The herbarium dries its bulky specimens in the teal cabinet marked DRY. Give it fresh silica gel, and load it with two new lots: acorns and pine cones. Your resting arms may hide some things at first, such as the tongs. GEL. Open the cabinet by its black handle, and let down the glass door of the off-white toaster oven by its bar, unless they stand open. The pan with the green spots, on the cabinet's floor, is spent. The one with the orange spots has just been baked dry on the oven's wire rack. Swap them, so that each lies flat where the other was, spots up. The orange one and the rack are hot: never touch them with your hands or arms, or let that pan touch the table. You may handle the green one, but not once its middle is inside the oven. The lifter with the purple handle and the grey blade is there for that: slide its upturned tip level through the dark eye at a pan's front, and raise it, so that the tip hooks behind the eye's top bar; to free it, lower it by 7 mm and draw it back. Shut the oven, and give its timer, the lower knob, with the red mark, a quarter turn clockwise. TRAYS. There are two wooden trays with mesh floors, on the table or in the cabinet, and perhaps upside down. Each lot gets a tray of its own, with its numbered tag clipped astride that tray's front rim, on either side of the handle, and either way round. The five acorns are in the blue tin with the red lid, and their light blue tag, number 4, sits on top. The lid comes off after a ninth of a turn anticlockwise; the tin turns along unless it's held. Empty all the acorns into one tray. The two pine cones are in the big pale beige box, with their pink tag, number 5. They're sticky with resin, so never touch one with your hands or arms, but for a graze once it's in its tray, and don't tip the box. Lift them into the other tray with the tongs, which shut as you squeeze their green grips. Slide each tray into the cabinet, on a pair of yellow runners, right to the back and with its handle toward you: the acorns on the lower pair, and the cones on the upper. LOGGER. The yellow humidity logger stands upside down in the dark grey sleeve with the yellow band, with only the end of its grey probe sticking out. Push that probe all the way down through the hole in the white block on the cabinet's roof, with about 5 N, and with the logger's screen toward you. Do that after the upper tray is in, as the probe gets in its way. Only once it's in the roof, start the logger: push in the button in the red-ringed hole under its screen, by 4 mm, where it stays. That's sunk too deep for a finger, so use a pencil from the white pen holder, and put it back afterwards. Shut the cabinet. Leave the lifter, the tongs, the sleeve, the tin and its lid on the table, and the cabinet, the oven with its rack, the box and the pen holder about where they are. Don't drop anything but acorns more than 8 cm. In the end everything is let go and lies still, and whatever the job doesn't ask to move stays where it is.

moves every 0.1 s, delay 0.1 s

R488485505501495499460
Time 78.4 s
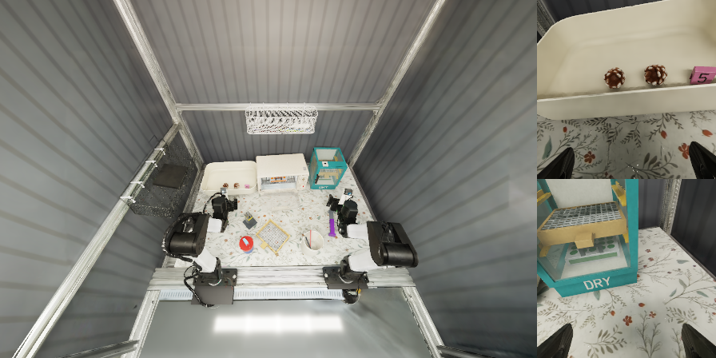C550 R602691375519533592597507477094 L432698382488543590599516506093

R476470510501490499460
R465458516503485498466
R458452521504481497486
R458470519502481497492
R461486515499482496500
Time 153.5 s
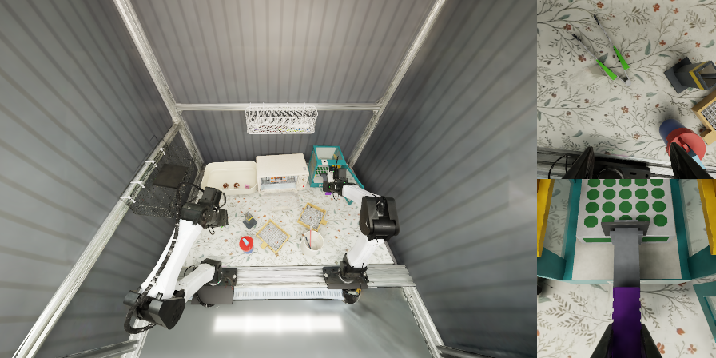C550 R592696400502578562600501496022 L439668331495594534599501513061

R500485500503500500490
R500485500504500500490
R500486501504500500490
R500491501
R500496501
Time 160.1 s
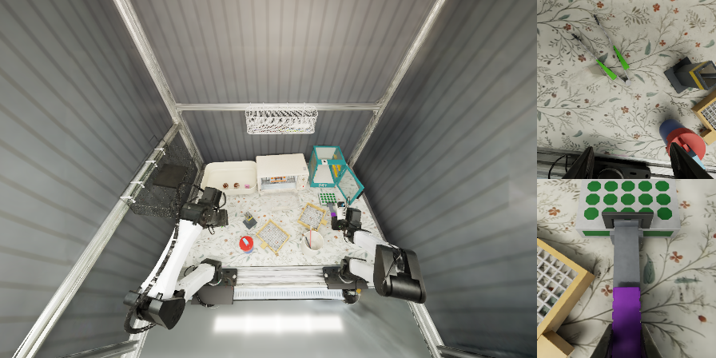C550 R596711351499577564600501501022 L439668331495594534599501513061

R500500492
R501499492
R501499492
R502499491
R502499491
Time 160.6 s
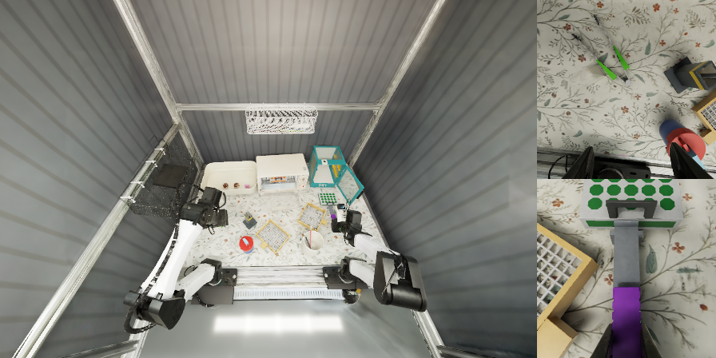C550 R596711348499577564600500502022 L439668331495594534599501513061

R502499492
R502499495
R502499497
R503499498
R503499499
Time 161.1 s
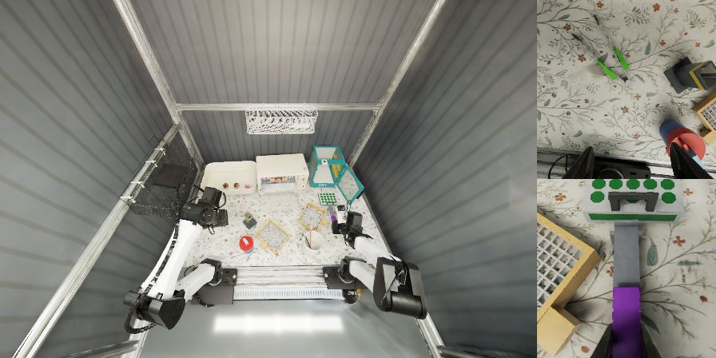C550 R596711346498577563600500502022 L439668331495594534599501513061

R503499499
R503499499
R502499499
hold
hold
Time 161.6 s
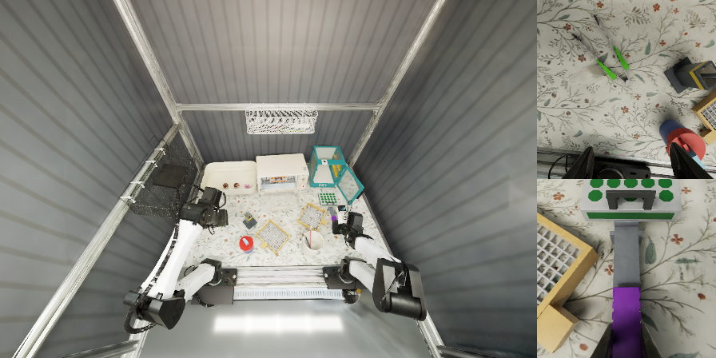C550 R596711346499577563600501501022 L439668331495594534599501513061

hold
hold
R501483498
R501466494
R495447496
R488438499500498500490
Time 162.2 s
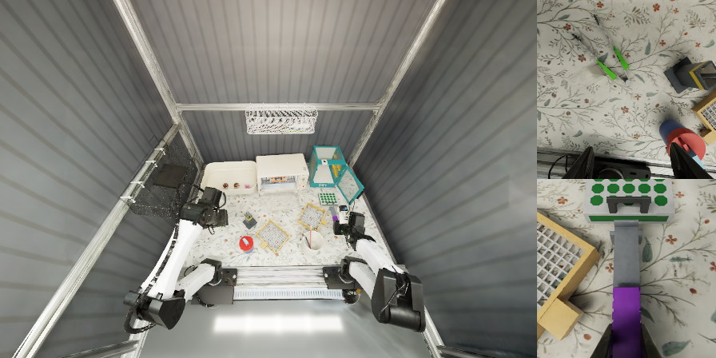C550 R597705345500576565600500501022 L439668331495594534599501513061

R473447500496498501490
R462457500493499502490
R459476502493501501490
R464486506495505500490
R469494510496508499490
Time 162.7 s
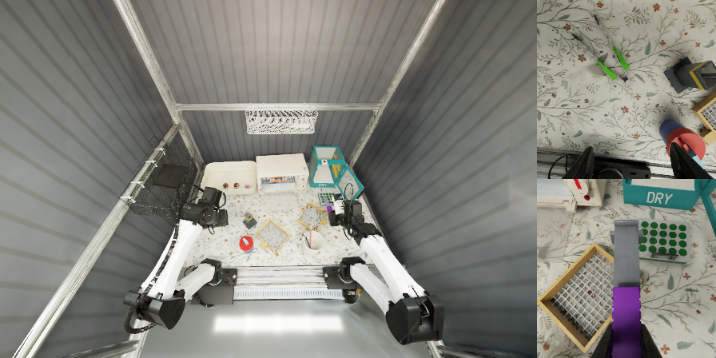C550 R579685348491576564599501513022 L439668331495594534599501513061

R482493511499509499490
R481488516503509500490
R476487518504508500490
R465487521505506501490
R473486520506506501490
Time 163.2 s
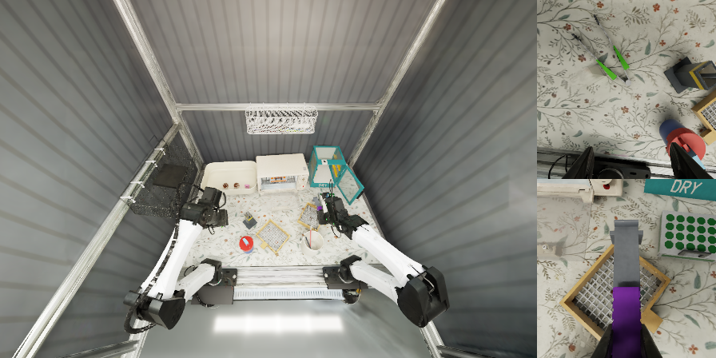C550 R569687349493580559599500512022 L439668331495594534599501513061

R474485522507507502490
R470485523507507502490
R460485525506505501490
R469486521507505502490
R471485521507505502490
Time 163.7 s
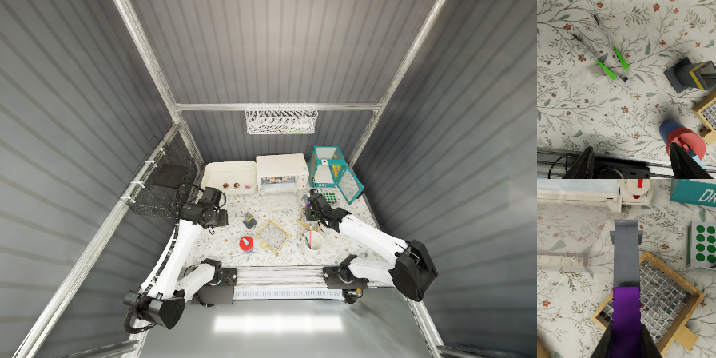C550 R555687353493581559599500513022 L439668331495594534599501513061

R469486521507505502490
R459487523506504501490
R468488519506504501490
R469489519506505501490
R468490519506505501490
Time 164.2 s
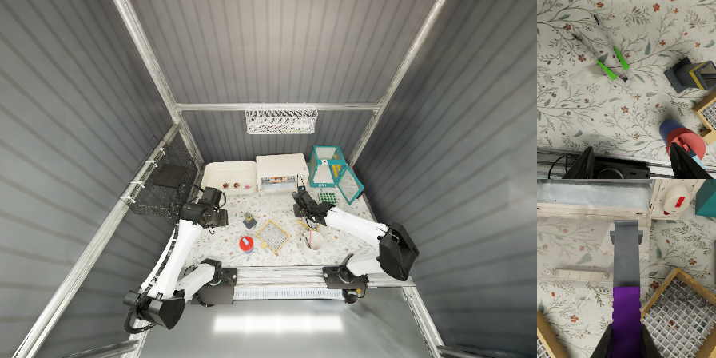C550 R542686358492580560599500514022 L439668331495594534599501513061

R459491521505504501490
R468492517505503501490
R470497517505504501490
R470502518505504500490
R465505520505503500490
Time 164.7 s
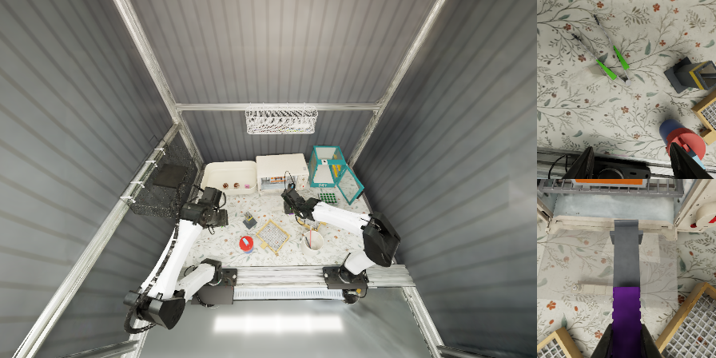C550 R529686363491579561599501514022 L439668331495594534599501513061

R470503517505503501490
R481499521505504501490
R488496524505506501490
R491496527505506501490
R494497522505506501490
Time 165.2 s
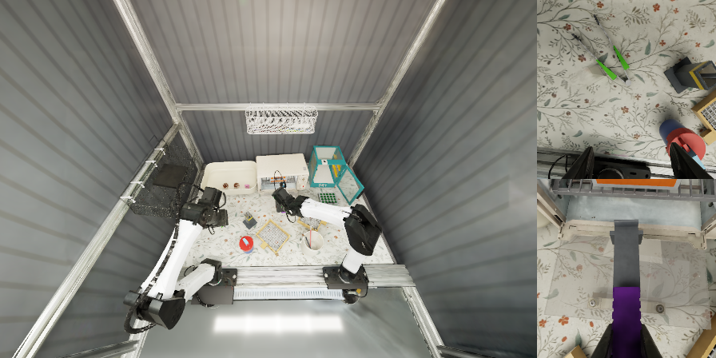C550 R519690368491579560599501514022 L439668331495594534599501513061

R498496521505506500490
R498495519505505500490
R497494520505505500490
R498495519504505500490
R498496519504505500490
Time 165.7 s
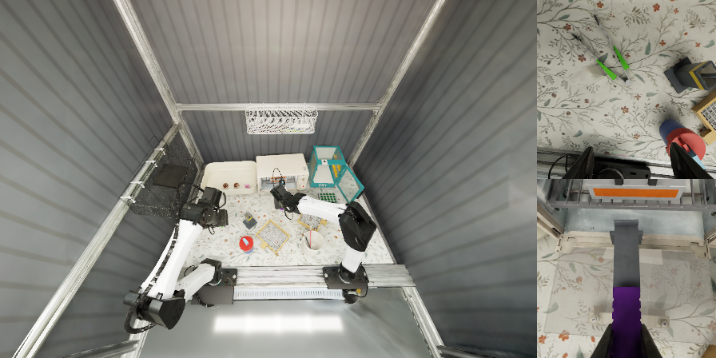C550 R519691372492579561599501512022 L439668331495594534599501513061

R498496518504505500490
R498497515504504499490
R499497512504504499490
R499496510504504499490
R500496509504504499490
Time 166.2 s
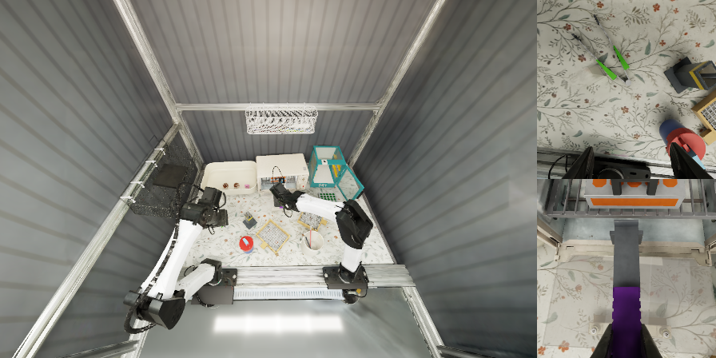C550 R518691375492579561599502511022 L439668331495594534599501513061

R500496509504503499490
R500496509504504499490
R500496508503503500490
R500497506502502500490
R500498503
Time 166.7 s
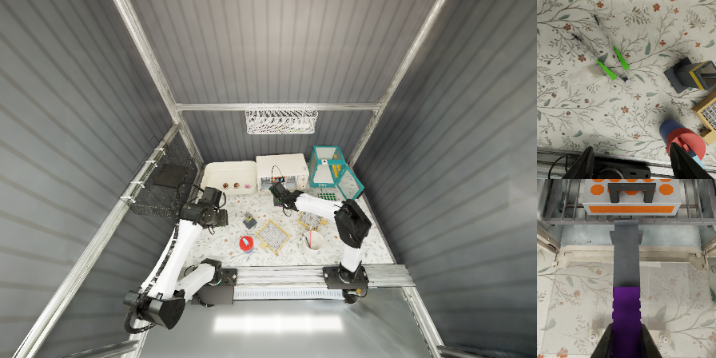C550 R518690376494577563600500509022 L439668331495594534599501513061

hold
hold
hold
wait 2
R499500505500501500490
R499501511500502500490
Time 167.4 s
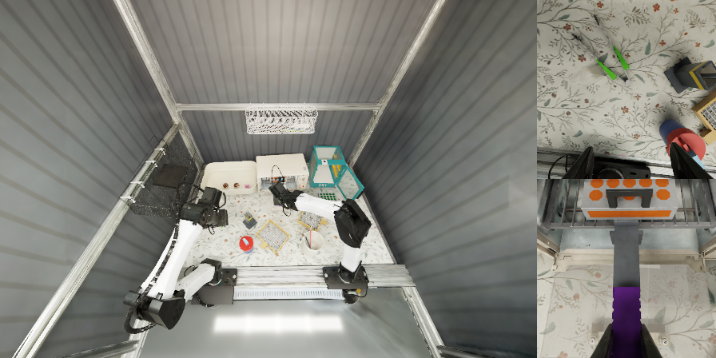C550 R518690377495577564600500508022 L439668331495594534599501513061

R499502514500503500490
R501503513
R501503507
R501502505
R500501505499501499490
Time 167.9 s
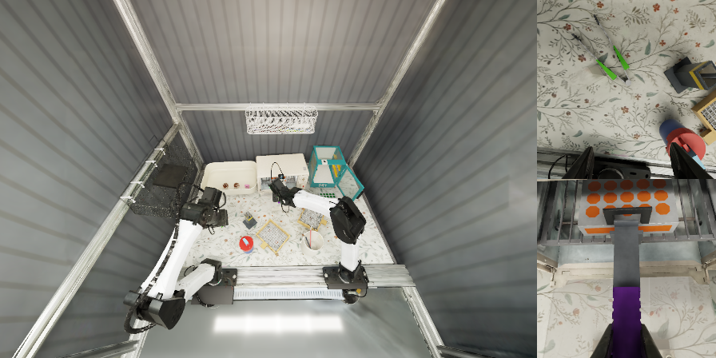C550 R517690383496576565600502505022 L439668331495594534599501513061

R500501504
R501502505
R502503505
R501502504498501499490
R501502501
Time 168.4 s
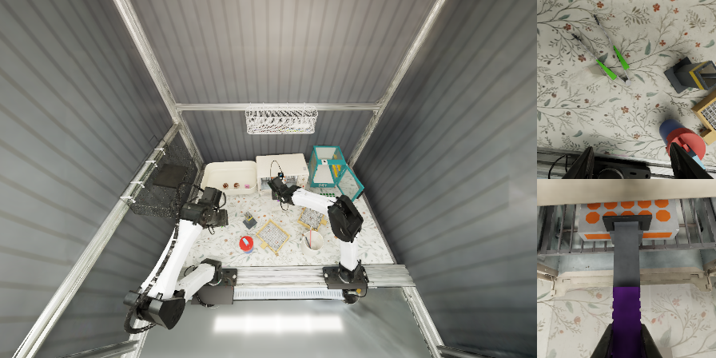C550 R517690386497576565600502503022 L439668331495594534599501513061

R501502498
R502503497
R502504497
R501503497
R501502498
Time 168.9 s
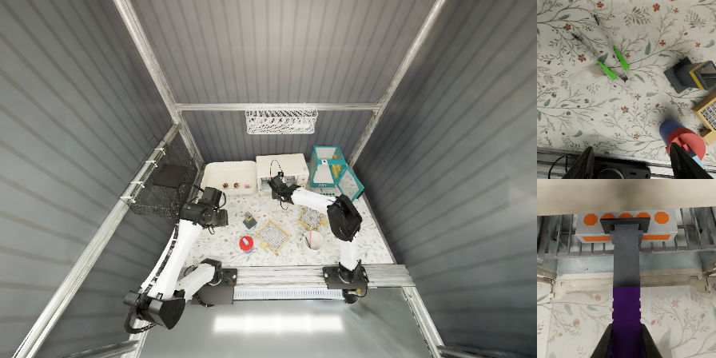C550 R517690386497576565600501503022 L439668331495594534599501513061

R500502498
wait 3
R499501501
R498501504
R498501504
R498500503
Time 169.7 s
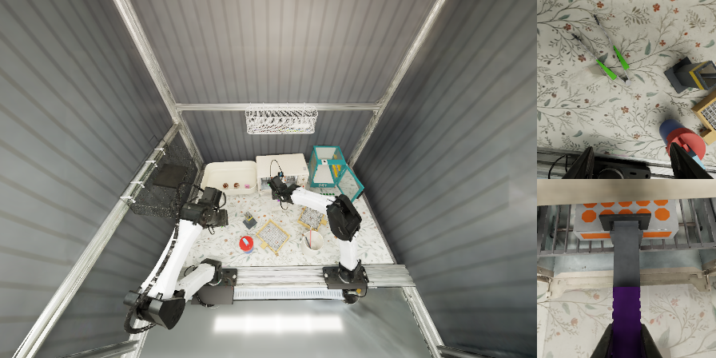C550 R517691386498577564600501502022 L439668331495594534599501513061

hold
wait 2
R499494501
R499489501
R499485501
R499483501
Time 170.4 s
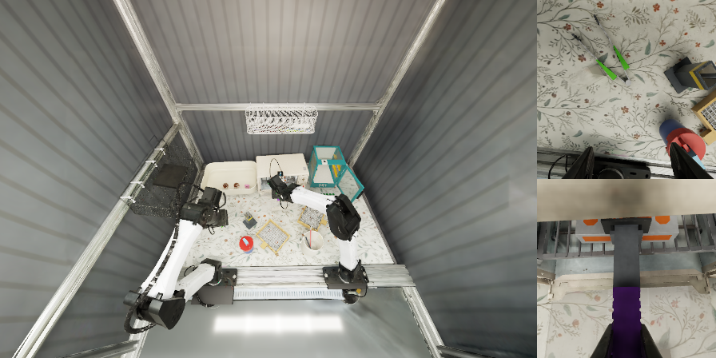C550 R516689387498577564600501502022 L439668331495594534599501513061

R499485495
R498487489
R499489484
R499488483
R500488481
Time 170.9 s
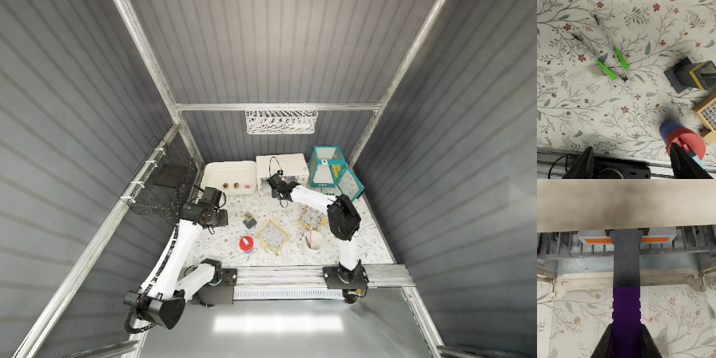C550 R516688386499578563600500502022 L439668331495594534599501513061

R501487485
R502487487
R503488487
R503489485
R503488485503500500490
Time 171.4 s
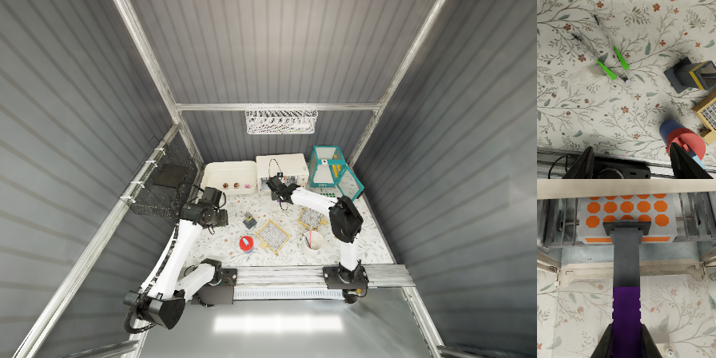C550 R516688382498579562600500503022 L439668331495594534599501513061

R502487487503501500490
R503487491503501500490
R503487493504501500490
R504487495504501500490
R504487495504501501490
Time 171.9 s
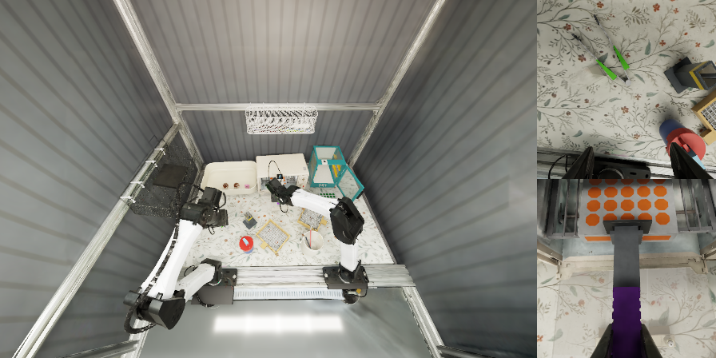C550 R516688379498579561600500503022 L439668331495594534599501513061

R503486495504501501490
R503486496504501501490
R501486498503500501490
R501491499
R501497500
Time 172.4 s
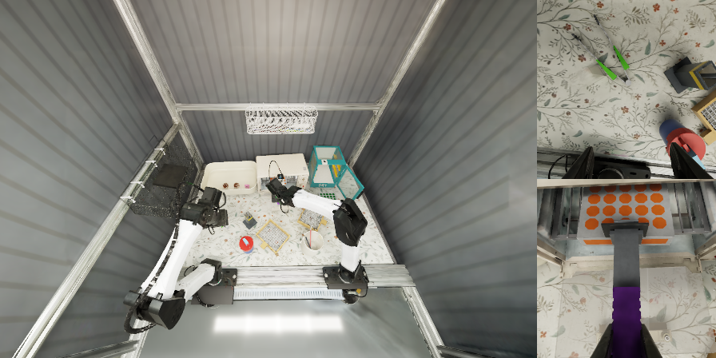C550 R516686378498578563600501503022 L439668331495594534599501513061

R501499500
hold
hold
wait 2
R501499486
R501499471
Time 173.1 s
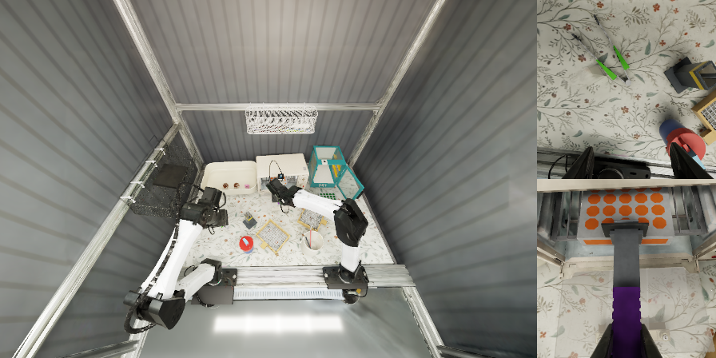C550 R517685377498577563600500503022 L439668331495594534599501513061

R501499471
R500498469
R503499468501503501490
R505502474500503500490
R504502470
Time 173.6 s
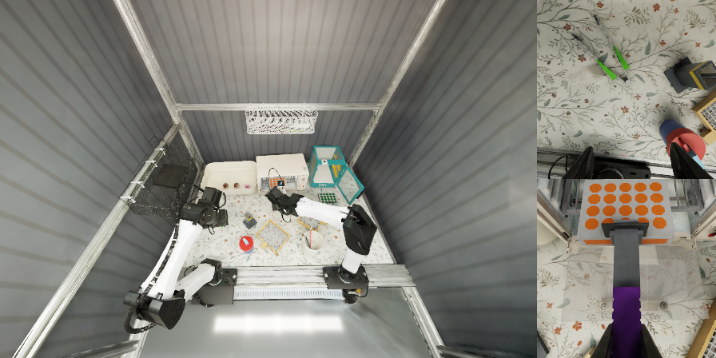C550 R517684364497577564600500505022 L439668331495594534599501513061

R505501468500503501490
R507502473500503500490
R514496473500503500490
R522490476500504500490
R523491481500504499490
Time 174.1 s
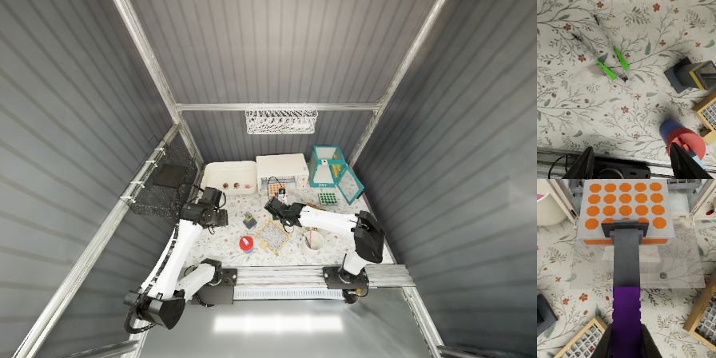C550 R519683351496577564600502505022 L439668331495594534599501513061

R531483486500504498490
R540479491499504498490
R551475490498504496490
R555470490498503496490
R555472490498502495490
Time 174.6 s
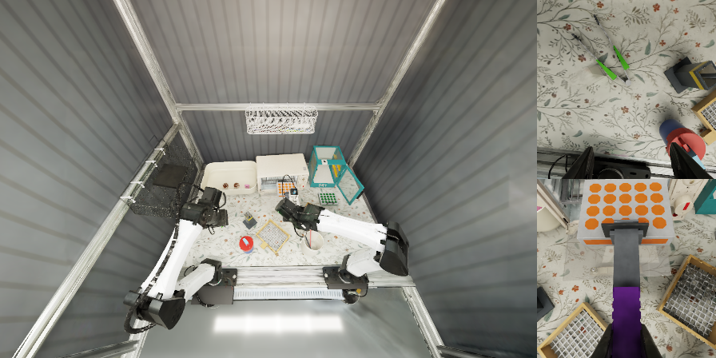C550 R530672346495575566600505501022 L439668331495594534599501513061

R555478488496501494490
R552488488495500493490
R548494490494499493490
R539501491494498494490
R537508494493497494490
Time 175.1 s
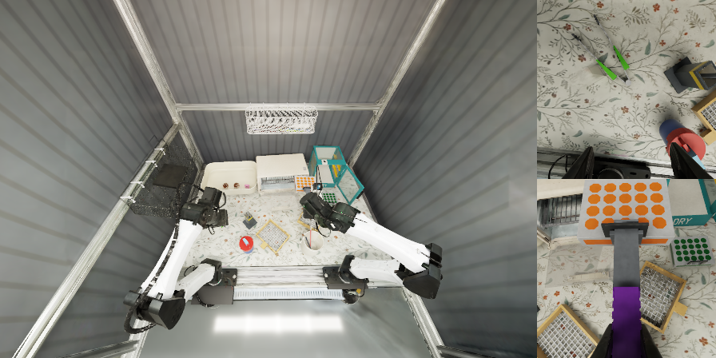C550 R553658343500573568600504495022 L439668331495594534599501513061

R537513496494496495490
R533515498494496496490
R530520501495495498490
R525524506495494499490
R521527508496494500490
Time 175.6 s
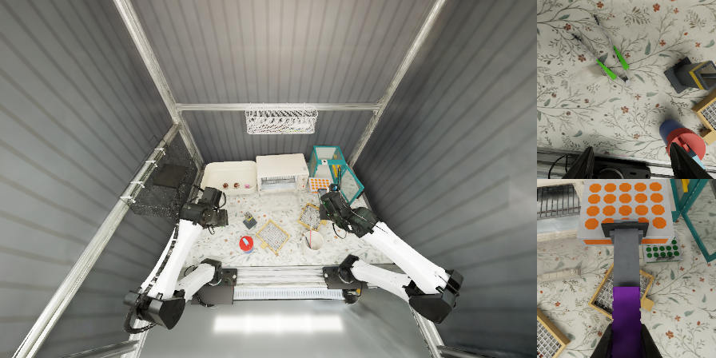C550 R570661342505575566600500492022 L439668331495594534599501513061

R516528512498493501490
R512528515499492502490
R509526517500492503490
R509526519501492503490
R509526520503492504490
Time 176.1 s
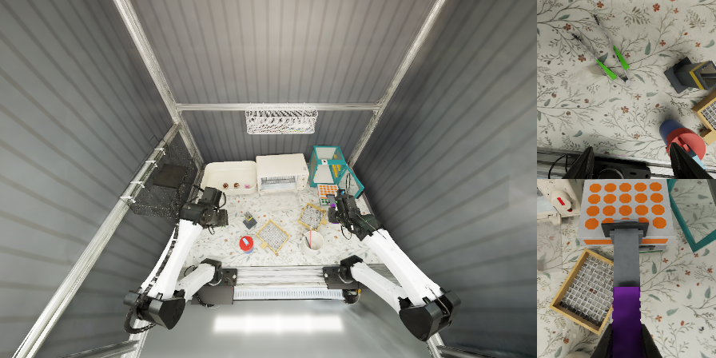C550 R583674343509579561599497490022 L439668331495594534599501513061

R509524520504493504490
R510523524504493504490
R510521530505492504490
R506517529505492504490
R499509534505492504490
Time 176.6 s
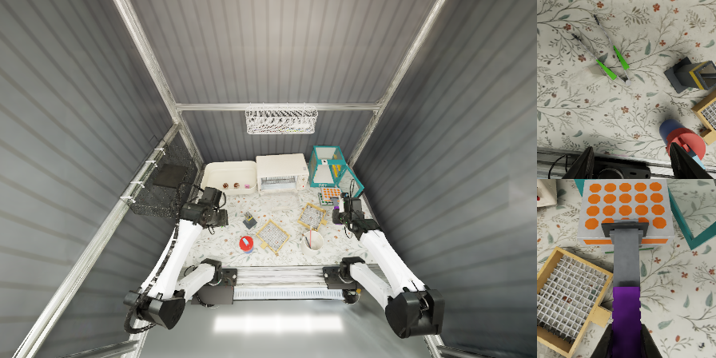C550 R592686347509580560599497488022 L439668331495594534599501513061

R493500539505492504490
R491496546506492504490
R493490549506494504490
R494485554508495504490
R495485556508496504490
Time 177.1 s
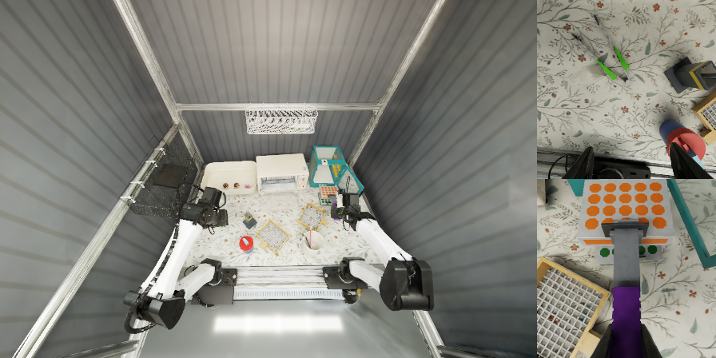C550 R593691358507581558600497492022 L439668331495594534599501513061

R494488555507496504490
R495491554506496504490
R495492553506496504490
R495493553506496504490
R496493553505496504490
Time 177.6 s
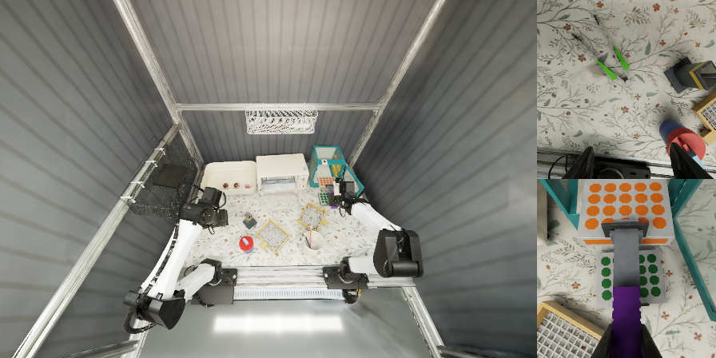C550 R593689374507579560600497492022 L439668331495594534599501513061

R496494553505496504490
R496497549505496504490
R496500544504496504490
R496505537503496503490
R496507534503496503490
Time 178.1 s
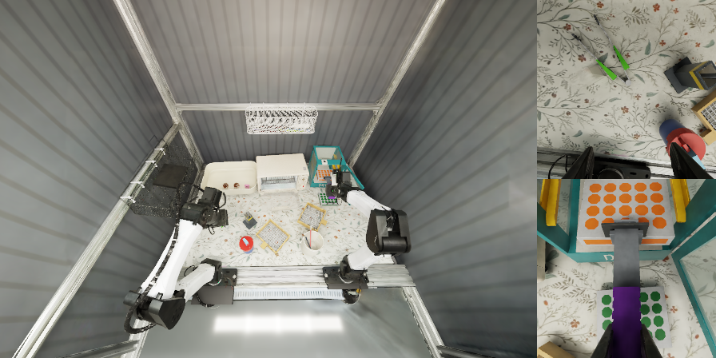C550 R593689390507578562600497492022 L439668331495594534599501513061

R496509528504496504490
R496510524504497504490
R496507520504497504490
R496507517504497504490
R496507515504497504490
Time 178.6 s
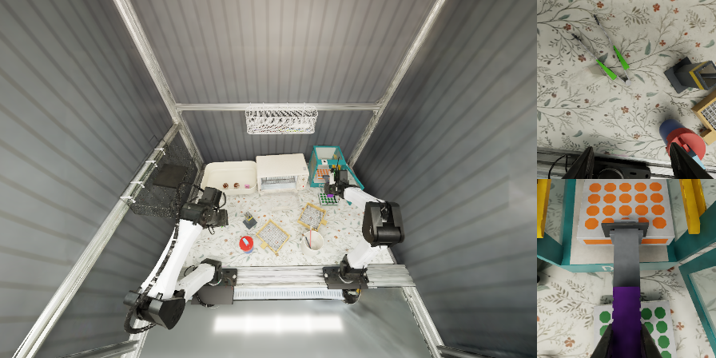C550 R593693395507579562600497493022 L439668331495594534599501513061

R496509514503497504490
R496512512502497504490
R496515510502496504490
R496517509501496504490
R496516508501496504490
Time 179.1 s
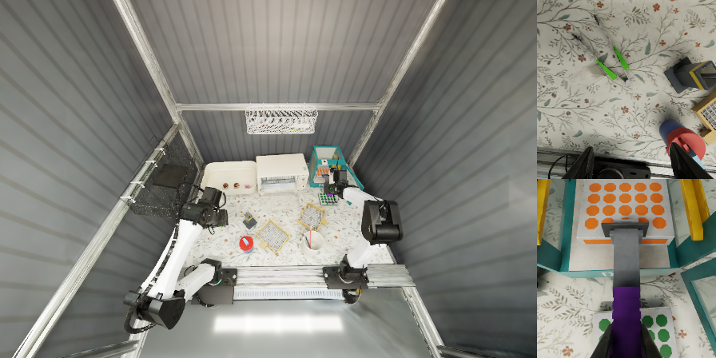C550 R593694396507577563600497493022 L439668331495594534599501513061

R496514507501497504490
R496512506501497504490
R496512505500496504490
R496511505500496504490
R496511505500496504490
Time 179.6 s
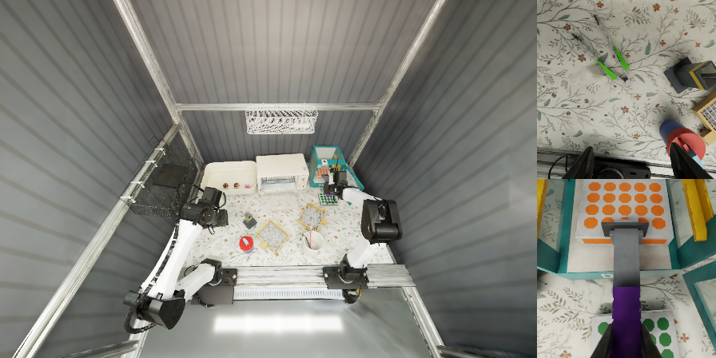C550 R593696397506576564600498493022 L439668331495594534599501513061

R496510504500497503490
R496507502499498502490
R496505500
R498504498
R498502498
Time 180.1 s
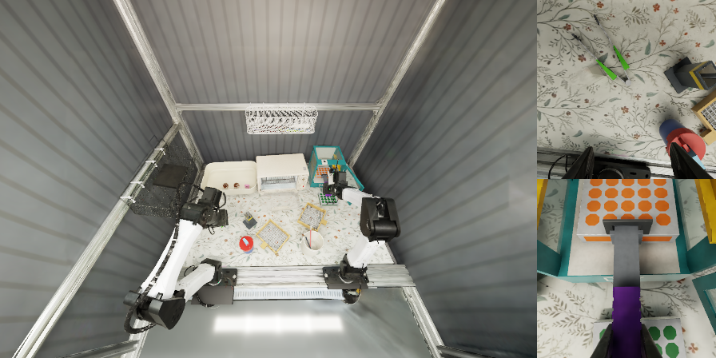C550 R593698399503576565600501495022 L439668331495594534599501513061

R499501498
R499501498
R500501499
hold
hold
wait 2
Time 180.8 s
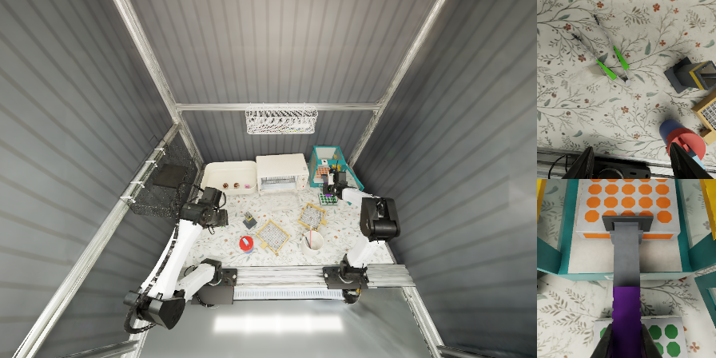C550 R593698398503577564600501495022 L439668331495594534599501513061

hold
R501498501
R501498501
R500499497
R499499494
R498499491
R499499488
R499499487500500500490
R498499485
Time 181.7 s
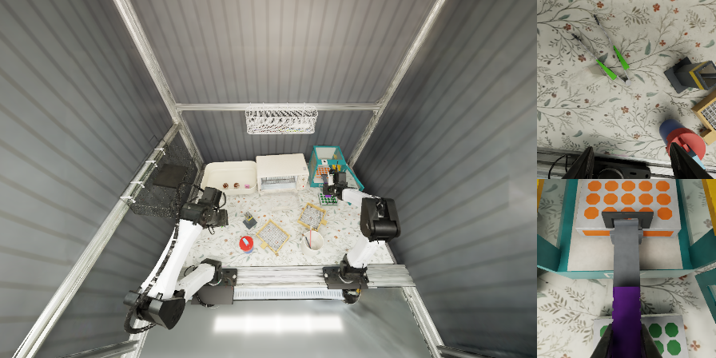C550 R592699397503577564600501495022 L439668331495594534599501513061

R498499485
R498497485
R498498488
R498498491
R498497493
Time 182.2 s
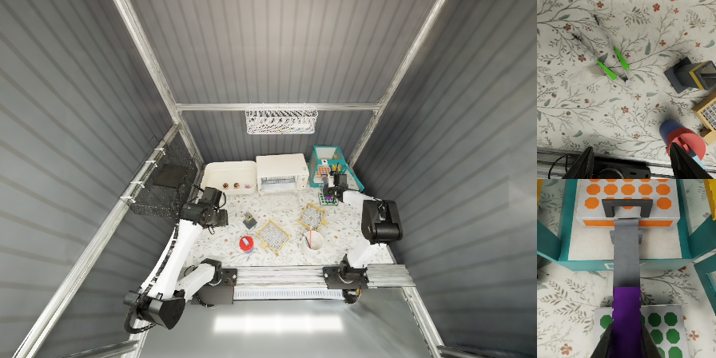C550 R592699395503577564600501495022 L439668331495594534599501513061

R498498493
R498498493
R498498494
R498498497
R499498499
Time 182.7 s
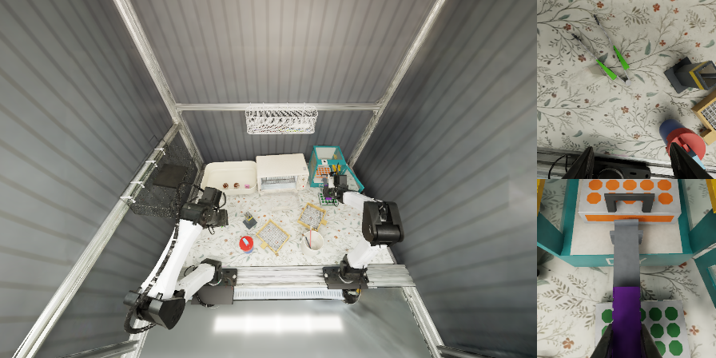C550 R592699393502577563600501496022 L439668331495594534599501513061

R500498500
R500498500
R500498501
R500498501
R501498502
R501498501
R500498501
R500498501
R500499501
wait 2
R500497486
R499496471
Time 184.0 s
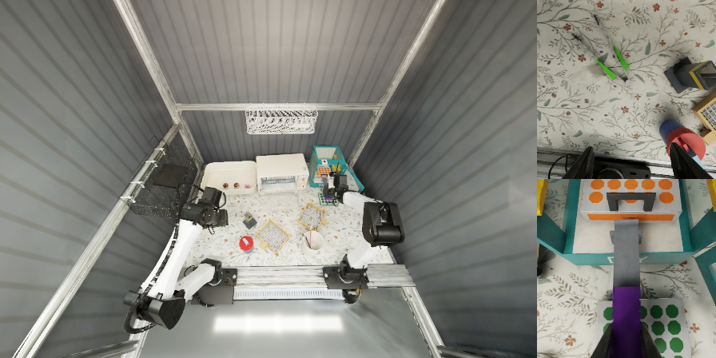C550 R592698392502577563600501495022 L439668331495594534599501513061

R499495470
R501492469
R503493467
R504497461
R505500457
